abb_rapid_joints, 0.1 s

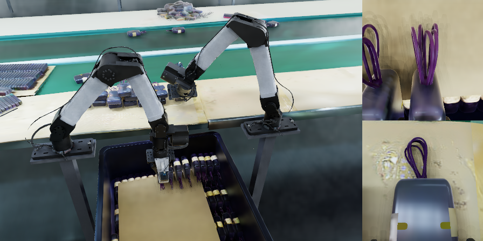R joints 65 110 58 -14 41 54, 266 -75 31, 72 1 -69, 2 -100 0, 75. L joints -94 133 63 -21 -3 86, -14 52 -137, 6 2 -100, 1 100 2, 32. Camera -813 116 697, 79 -14 -60, -18 -98 0
T_ROB_R: MoveAbsJ [65.0,110.0,58.3,-13.7,40.5,54.2], vmax, fine, tool0;
T_ROB_R: g_MoveTo 74.9;
T_ROB_L: MoveAbsJ [-94.1,132.9,62.7,-21.2,-2.9,86.0], vmax, fine, tool0;
T_ROB_L: g_MoveTo 31.5;

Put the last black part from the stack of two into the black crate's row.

T_ROB_R: MoveAbsJ [64.1,111.4,57.4,-11.4,38.5,52.6], vmax, fine, tool0;
T_ROB_R: g_MoveTo 74.0;
T_ROB_L: MoveAbsJ [-94.0,131.1,62.7,-22.7,-2.8,86.0], vmax, fine, tool0;
T_ROB_L: g_MoveTo 30.7;
